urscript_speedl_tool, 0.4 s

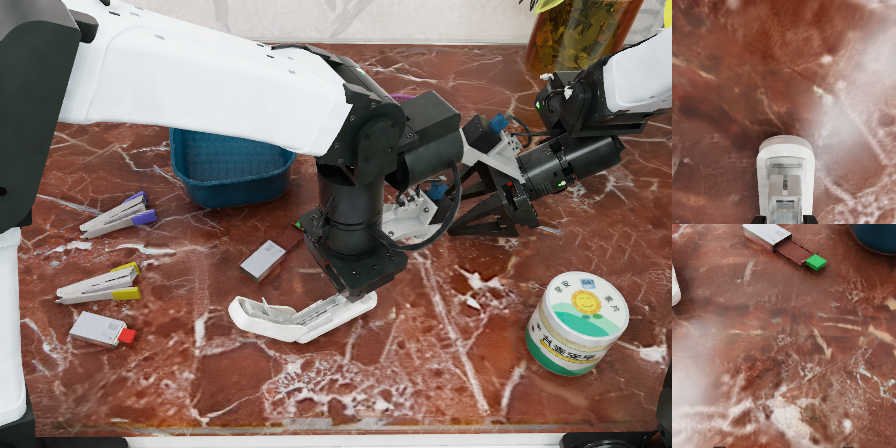R 154 522 466, -84 53 -10, -11 1 99, 50. L 28 512 346, 5 100 3, 51 0 -86, 16. Camera 571, 2 76 65, 100 -2 0

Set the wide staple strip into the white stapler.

speedl(in_tool([0.000, 0.000, 0.000, 0.00, 0.00, 0.00]), a=5) # right
rq_move(120) # right
speedl(in_tool([0.001, -0.001, -0.001, 0.00, 0.00, 0.00]), a=5) # left
rq_move(213) # left
